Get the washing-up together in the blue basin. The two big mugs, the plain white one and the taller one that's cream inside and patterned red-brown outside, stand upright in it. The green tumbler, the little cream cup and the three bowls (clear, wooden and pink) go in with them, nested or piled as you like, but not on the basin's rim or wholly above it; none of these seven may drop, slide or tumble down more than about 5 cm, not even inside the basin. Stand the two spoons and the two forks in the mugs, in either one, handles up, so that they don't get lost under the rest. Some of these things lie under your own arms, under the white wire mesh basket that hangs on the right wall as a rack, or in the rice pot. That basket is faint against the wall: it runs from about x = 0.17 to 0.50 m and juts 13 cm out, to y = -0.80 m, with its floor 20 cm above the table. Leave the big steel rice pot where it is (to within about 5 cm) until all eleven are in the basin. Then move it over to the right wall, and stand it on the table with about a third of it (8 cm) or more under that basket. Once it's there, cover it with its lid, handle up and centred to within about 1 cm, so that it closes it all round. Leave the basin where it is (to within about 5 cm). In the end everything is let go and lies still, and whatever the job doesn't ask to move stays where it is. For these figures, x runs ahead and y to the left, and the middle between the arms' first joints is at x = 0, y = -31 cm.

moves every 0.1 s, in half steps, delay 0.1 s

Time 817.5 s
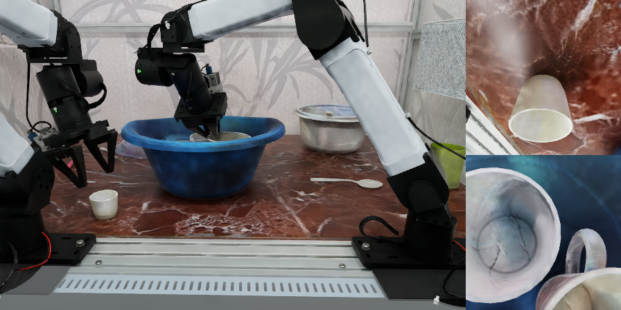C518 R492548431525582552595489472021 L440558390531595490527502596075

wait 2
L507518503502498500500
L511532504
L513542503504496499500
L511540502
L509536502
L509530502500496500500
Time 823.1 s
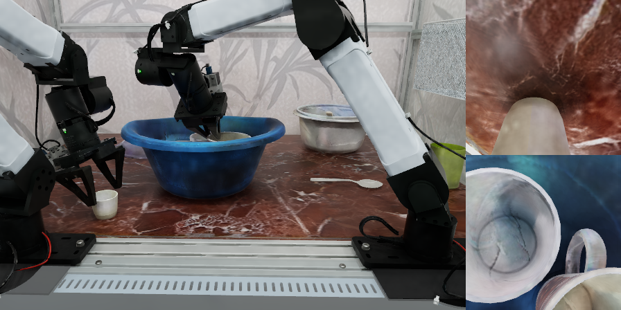C518 R492548431525582552595489472021 L443567390531595492527499596075

L500514492
L500514492
L501512494
L500508498
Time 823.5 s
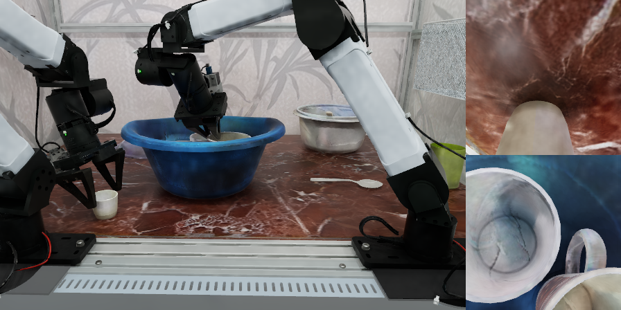C518 R492548431525582552595489472021 L443569389531595491526501597075

hold
hold
hold
hold
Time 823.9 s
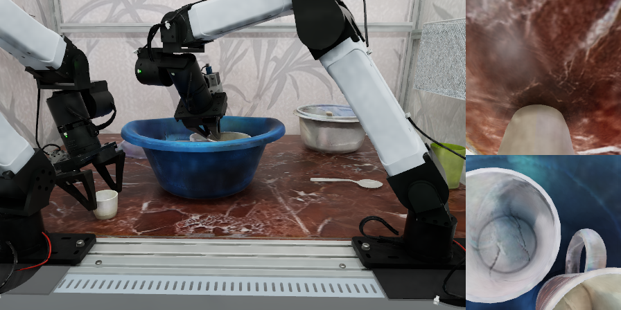C518 R492548431525582552595489472021 L443569390531595491526501597075

hold
L491476496498502500500
L484454493496504501500
L482434500498504500500
L482424510504504497500
L486446503
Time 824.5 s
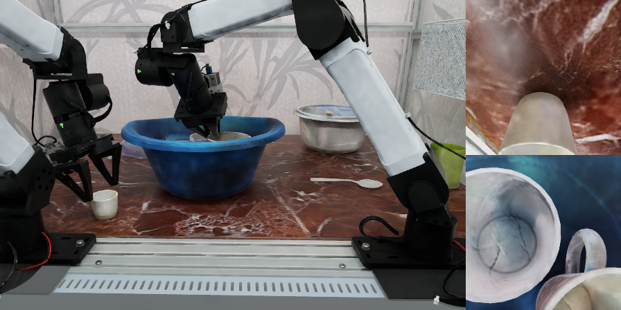C518 R492548431525582552595489472021 L441562391531595491524501597075

L493468493
L498484488498506500500
L499488494
L500488498
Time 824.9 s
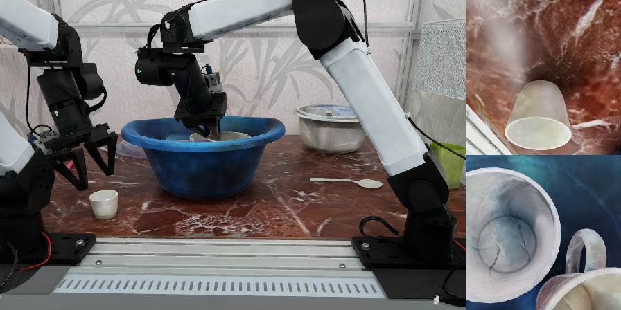C518 R492548431525582552595489472021 L440560390531595490525503597075

L498488500
L500488502
L500492502
L500496502
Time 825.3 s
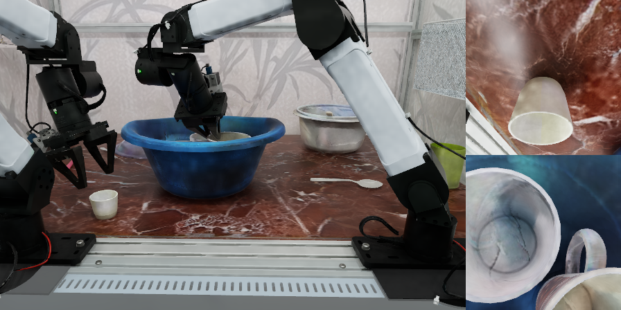C518 R492548431525582552595489472021 L440558390531595490526501597075

hold
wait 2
L507516503
L511530504502498500500
L513540505
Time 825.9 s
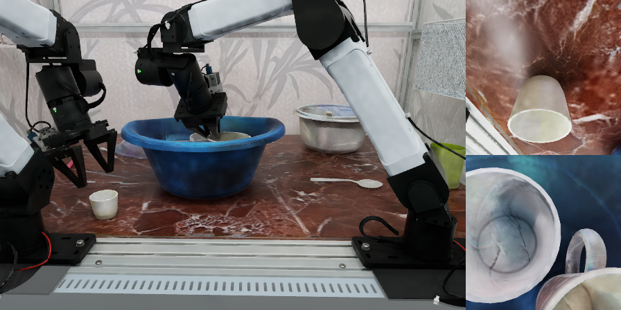C518 R492548431525582552595489472021 L441559391531595491527500596075

L511542502500494500500
L509538502500494500500
L507534503500494500500
L506532499
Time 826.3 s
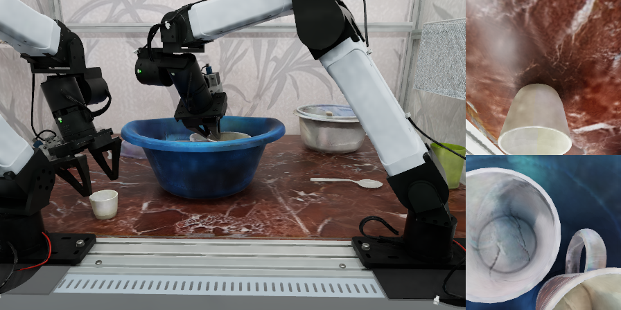C518 R492548431525582552595489472021 L442563390531595492528500596075

L505532497
L505530497
L505530495496496501500
L504526497
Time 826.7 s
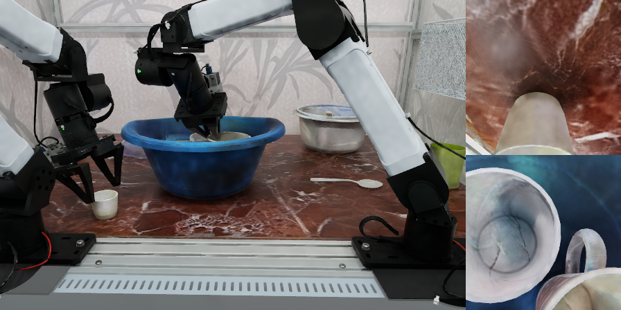C518 R492548431525582552595489472021 L443566390531595492528499596075

L503522495
L501516496
L501514496
L499514496
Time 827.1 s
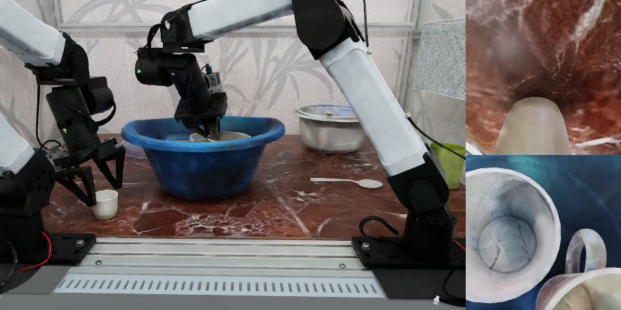C518 R492548431525582552595489472021 L443567390531595492528500596075

L499514494
L499512494
L500506498
hold
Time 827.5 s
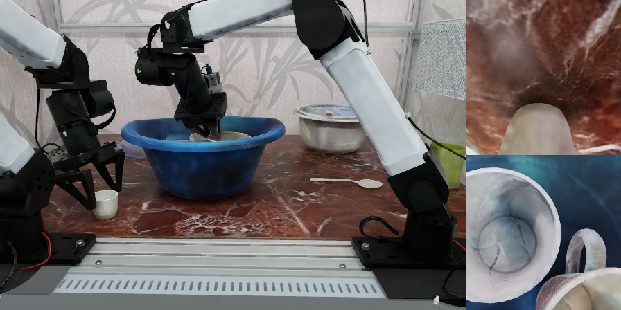C518 R492548431525582552595489472021 L443569390531595491526501597075

hold
hold
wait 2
L493478495498502500500
L484454493496504501500
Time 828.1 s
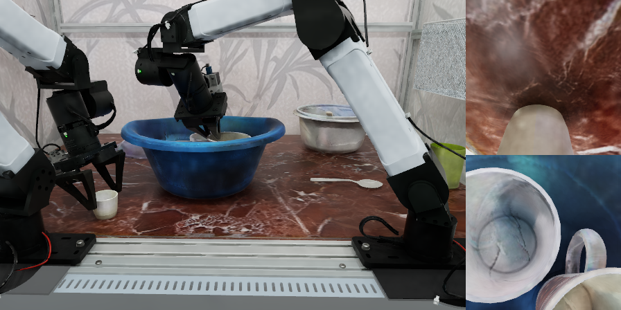C518 R492548431525582552595489472021 L443569390530595491526501597075

L482434500498502500500
L482424510504502499500
L486448501
L490470492
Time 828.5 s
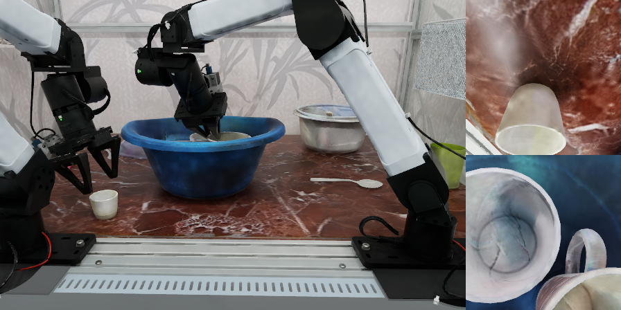C518 R492548431525582552595489472021 L441560392531595492524500597075

L494486489
L495488495
L496488499
L496488501
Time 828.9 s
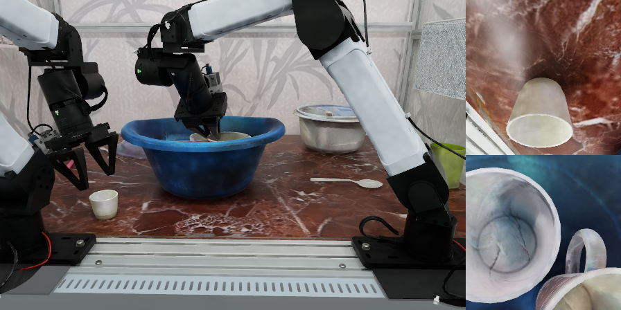C518 R492548431525582552595489472021 L440559390531595490525502597075

L498490502
L498492502
hold
hold
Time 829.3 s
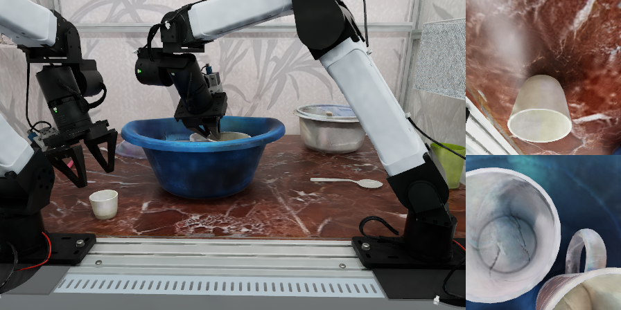C518 R492548431525582552595489472021 L440558390531595490527501596075

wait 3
L507518503
L511532504502498500500
L513542505
L513542502
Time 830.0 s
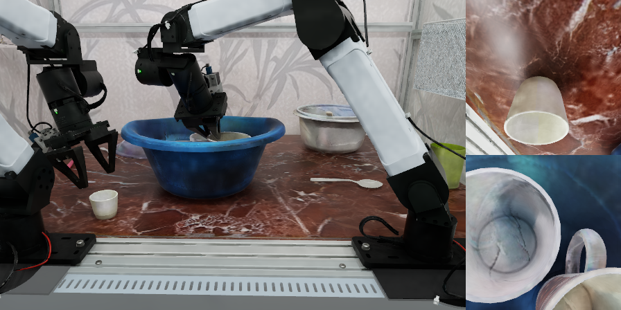C518 R492548431525582552595489472021 L441560390531595491527500596075

L511538502
L510534500
L507534496
L507532494
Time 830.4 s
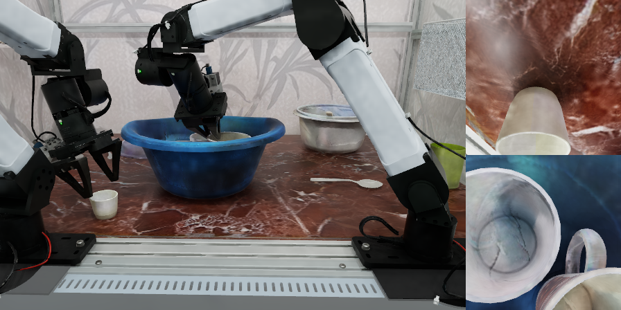C518 R492548431525582552595489472021 L442564391531595492527499596075

L507530494
L507530493496498501500
L507528493
L505522493
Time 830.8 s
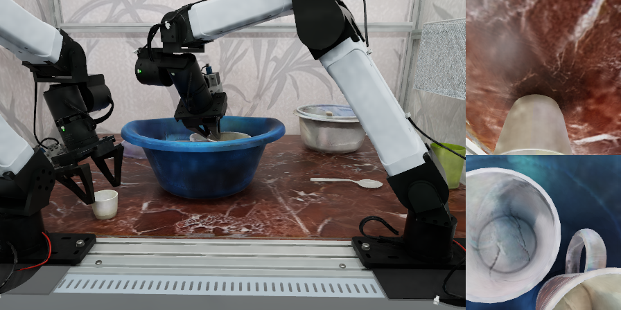C518 R492548431525582552595489472021 L443567390531595492527499596075

L503518495
L501516496
L501514494
L500514492494498501500
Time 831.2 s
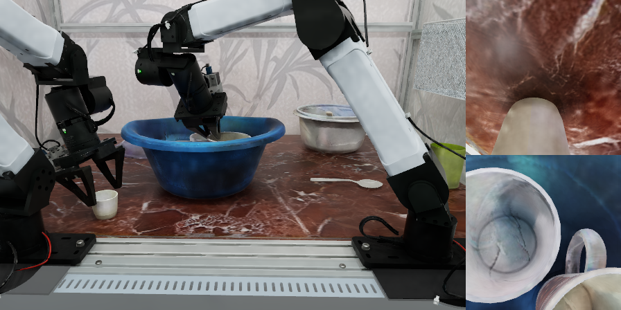C518 R492548431525582552595489472021 L443567391531595492527499596075

L500514492494498501500
L501512494
L501508496
hold
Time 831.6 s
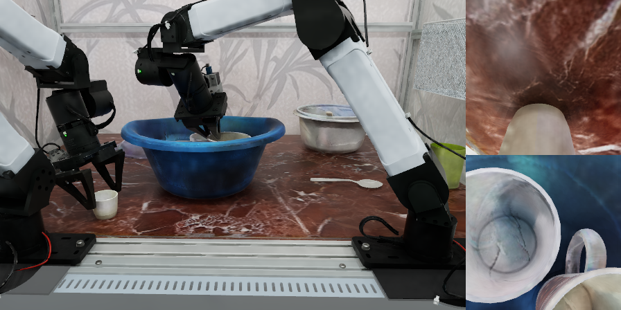C518 R492548431525582552595489472021 L443569390530595490526501596075

hold
hold
hold
L493476497
L485454495496504501500
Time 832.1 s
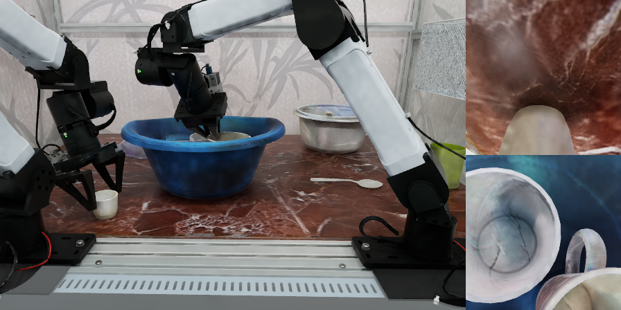C518 R492548431525582552595489472021 L443569389530595490526502597075

L482434500498502500500
L480424510502502500500
L486446501
L490470492
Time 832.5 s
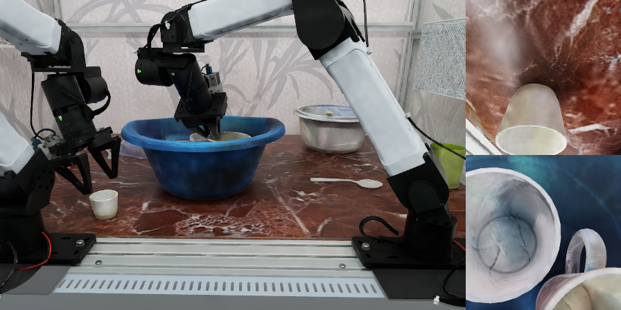C518 R492548431525582552595489472021 L441560392531595492524500597075

L493486487
L494490493
L496490499
L496490501
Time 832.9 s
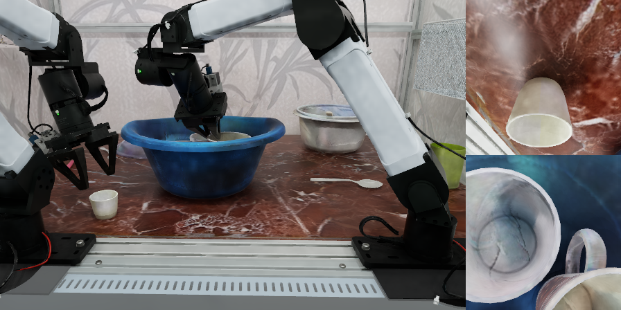C518 R492548431525582552595489472021 L440559390530595489526503597075

L498490502
L498492502
L500494502
hold
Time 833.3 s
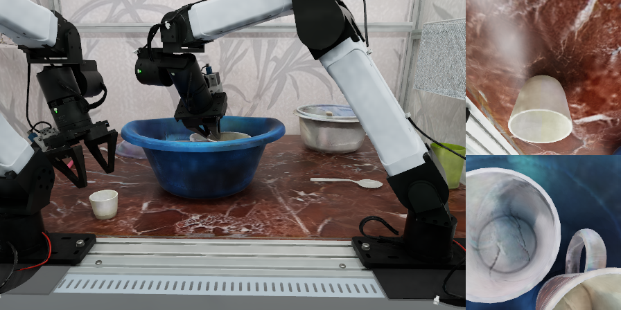C518 R492548431525582552595489472021 L440558390531595490527502596075

hold
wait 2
L507518503502498500500
L511532504
L513542505504496499500
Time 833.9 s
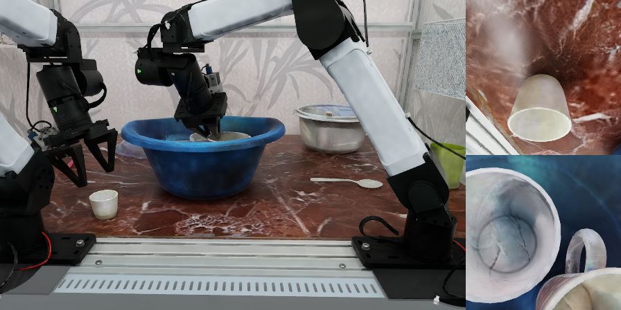C518 R492548431525582552595489472021 L440559391531595491527501596075

L513540503
L511536504
L509532502
L508532498498496500500
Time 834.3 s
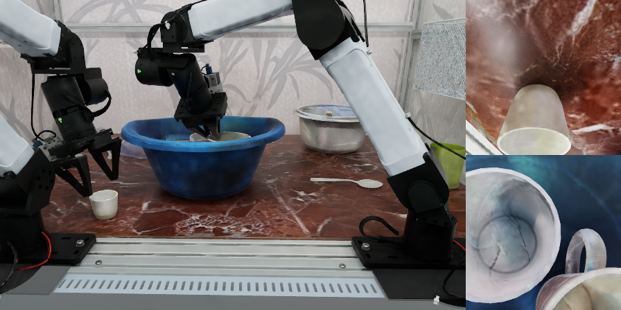C518 R492548431525582552595489472021 L442563391531595492527500596075

L507530496
L507528494
L505530493496498501500
L505526493
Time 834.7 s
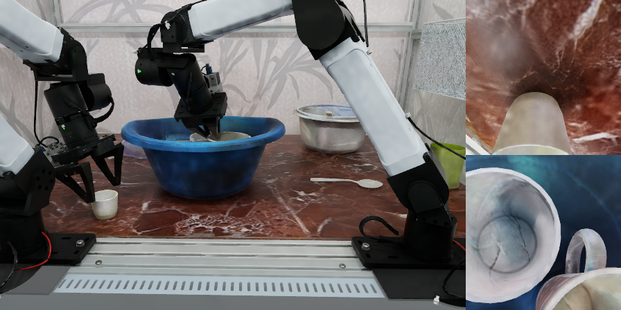C518 R492548431525582552595489472021 L443566390531595492527500596075

L503522495
L503516495
L501514496
L501514494
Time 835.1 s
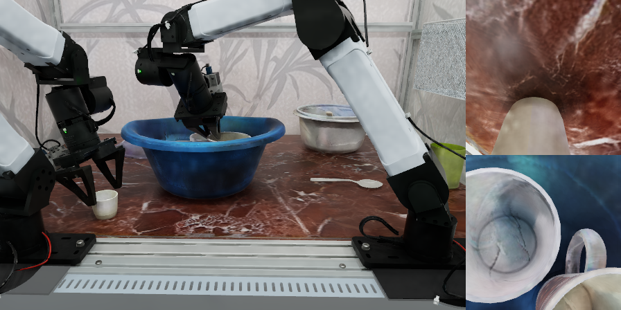C518 R492548431525582552595489472021 L443567391531595492527500596075

L500514492
L501512494
L500508498
L500504500
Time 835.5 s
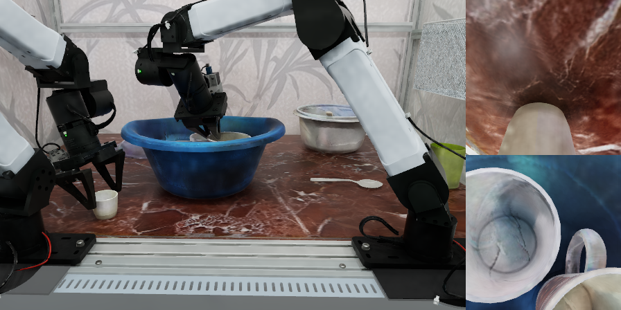C518 R492548431525582552595489472021 L443569390530595490526501597075

hold
hold
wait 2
L491476498498502500500
L485452495498504500500
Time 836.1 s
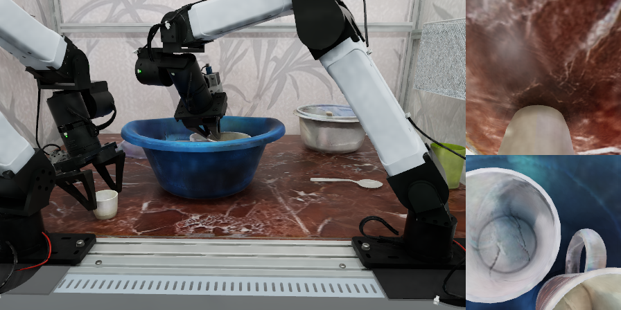C518 R492548431525582552595489472021 L443569389530595490526502597075

L482434500
L481424508504502499500
L486448501
L491470494
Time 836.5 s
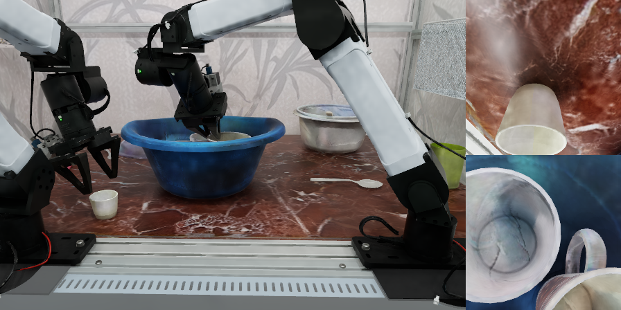C518 R492548431525582552595489472021 L441560392531595492524500597075

L496486489496506501500
L497488495
L498488498
L498488502
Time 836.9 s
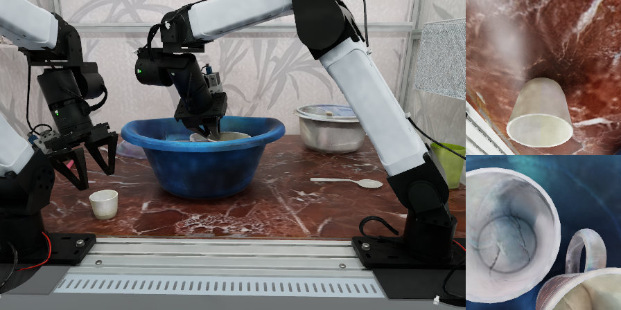C518 R492548431525582552595489472021 L440559390531595490525502597075

L498490502
L498494502
hold
hold
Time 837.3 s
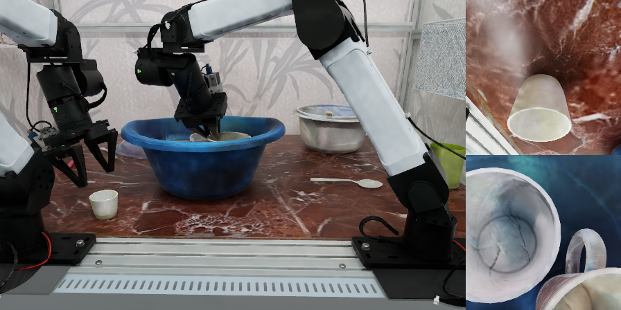C518 R492548431525582552595489472021 L440558390531595490527502596075

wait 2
L507518503502498500500
L511532504
L513542503504496499500
L513542502
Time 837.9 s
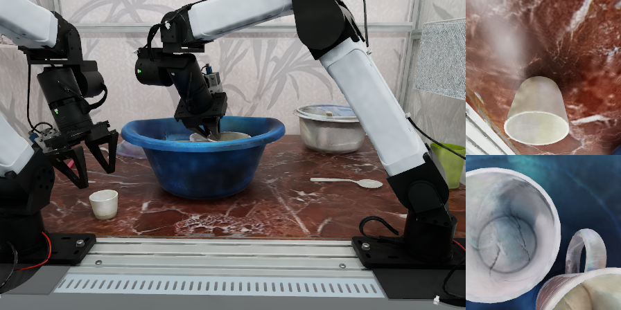C518 R492548431525582552595489472021 L441560390531595491527501596075

L511536502
L509530502502496500500
L508530500
L507530496498498500500
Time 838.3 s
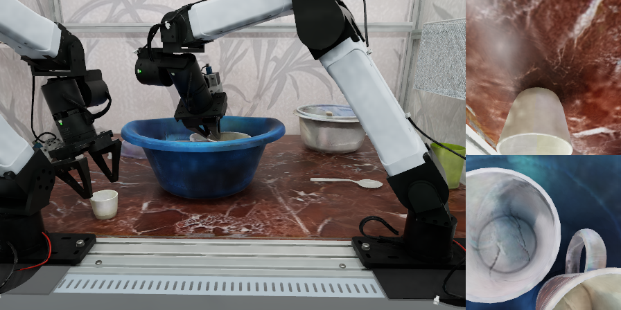C518 R492548431525582552595489472021 L442564390531595492526500596075

L507530494
L507530494
L507526494
L505520495
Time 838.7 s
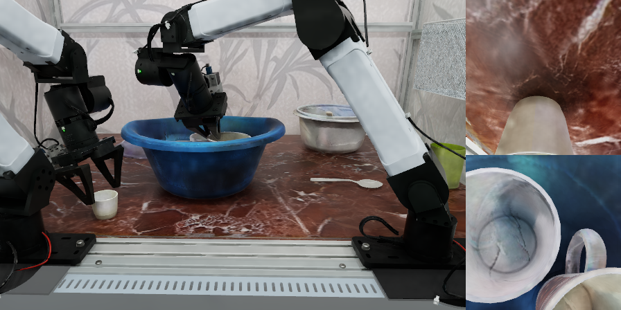C518 R492548431525582552595489472021 L443567390531595491527500596075

L504514497
L501512496
L501512496
L501512494
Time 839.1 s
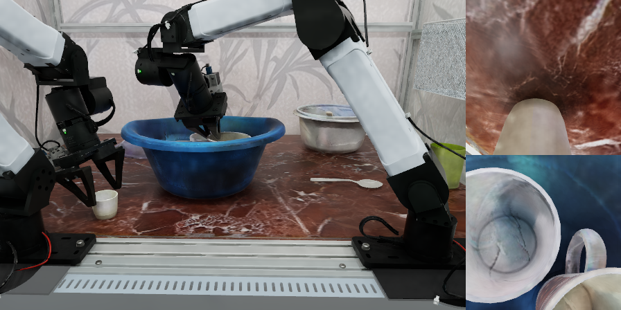C518 R492548431525582552595489472021 L443568390531595492526500596075

L501510496
L502506498
hold
hold
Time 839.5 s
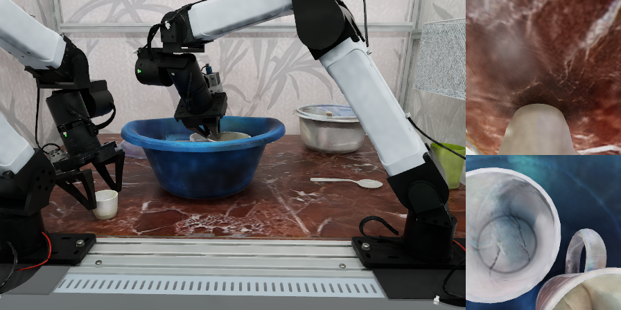C518 R492548431525582552595489472021 L443569390531595491525501597075

hold
hold
L491478496498504500500
L484454493496504501500
L482436500
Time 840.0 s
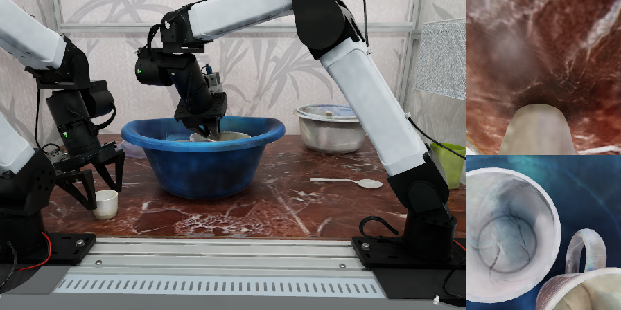C518 R492548431525582552595489472021 L442568389530595489525503597075

L481424508502502500500
L486446503
L490468492
L494486489
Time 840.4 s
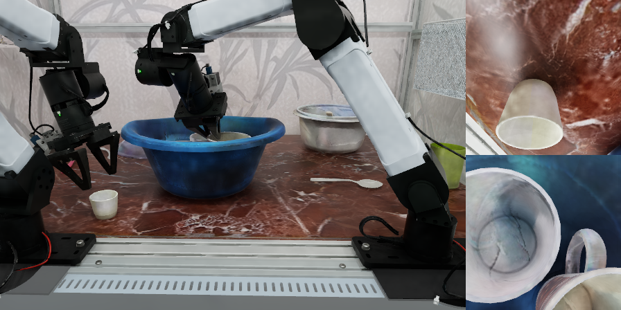C518 R492548431525582552595489472021 L441560391531595491525501597075

L494488493
L496488499
L498488500
L498488502
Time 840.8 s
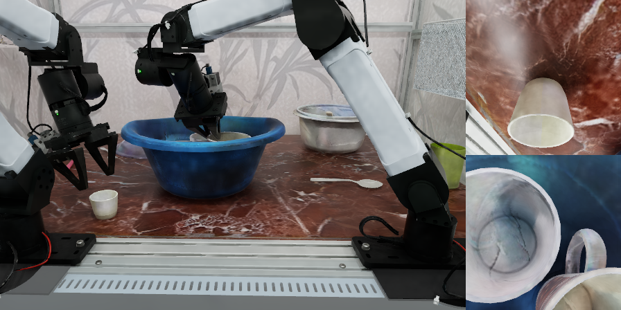C518 R492548431525582552595489472021 L440559390530595489525503597075

L501492504
L500496502
hold
hold
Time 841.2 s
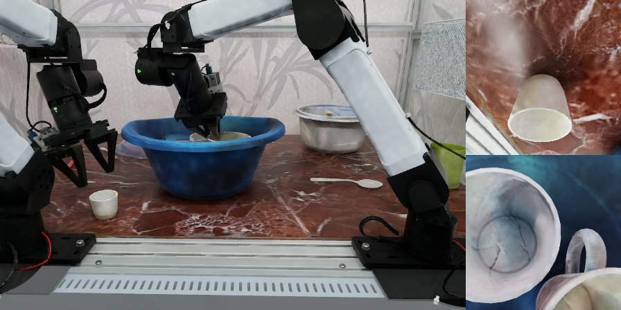C518 R492548431525582552595489472021 L440558390531595490526502596075

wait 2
L505516503
L511530504504498499500
L513542505
L513542502
L511536502
L509532502
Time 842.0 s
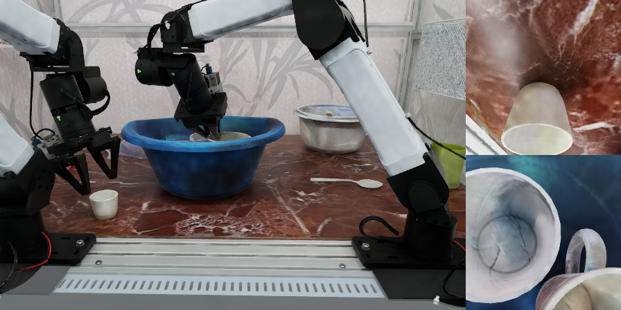C518 R492548431525582552595489472021 L442562391531595492527500596075

L507532496
L507532494496496501500
L507530494
L507530494
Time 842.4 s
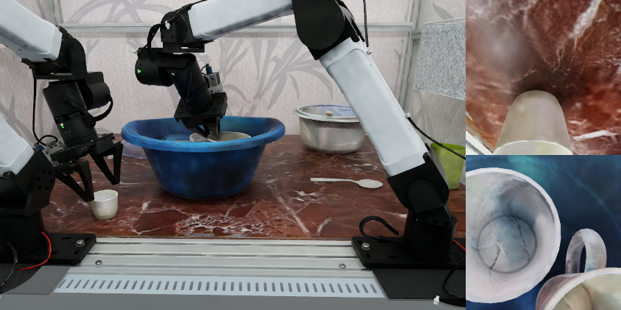C518 R492548431525582552595489472021 L443565390531595492527500596075

L505528495
L503522493
L501518496
L501514494
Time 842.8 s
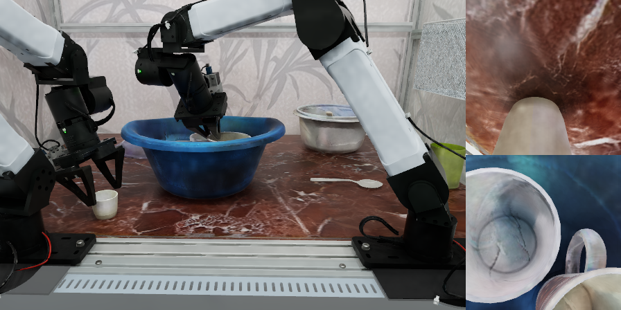C518 R492548431525582552595489472021 L443567390531595492526499596075

L501514494
L500514492
L501512494
L501508496
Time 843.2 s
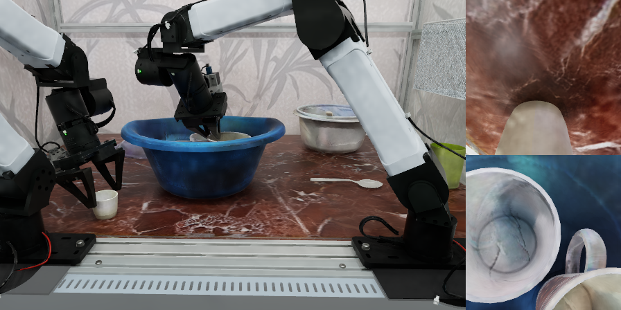C518 R492548431525582552595489472021 L443568390531595491526501597075

hold
hold
hold
hold
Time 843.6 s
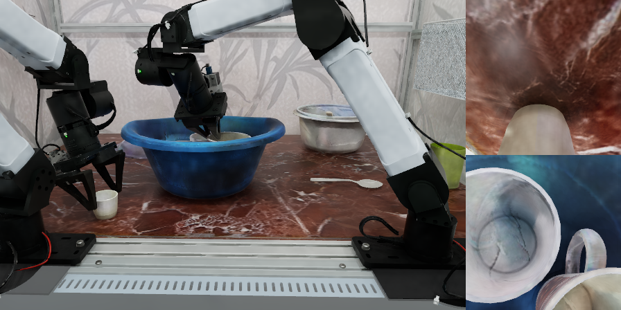C518 R492548431525582552595489472021 L443569390531595491525501597075

L491476496498504500500
L484454493496506501500
L482434500498504500500
L482426510504502499500
L486446503
